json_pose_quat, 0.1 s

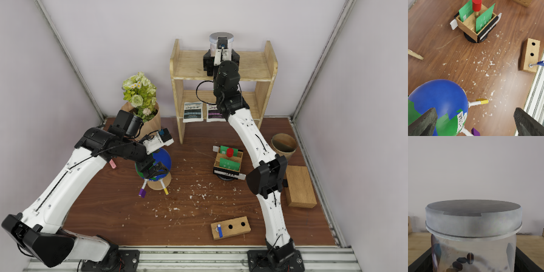R 604 -105 496, 98 -2 21, -3 -100 2, 77. L 265 111 279, 24 -53 -81, -90 -43 2, 93. Camera -125 -42 883, 64 0 -77, 0 -100 0
{"right": {"position": [0.604, -0.105, 0.496], "rotation": [0.016, 0.630, -0.001, 0.777], "gripper": 0.077}, "left": {"position": [0.265, 0.111, 0.279], "rotation": [0.170, 0.806, -0.506, 0.256], "gripper": 0.093}}

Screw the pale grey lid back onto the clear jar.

{"right": {"position": [0.608, -0.109, 0.488], "rotation": [0.022, 0.639, -0.001, 0.769], "gripper": 0.064}, "left": {"rotation": [0.171, 0.806, -0.506, 0.257], "gripper": 0.094}}
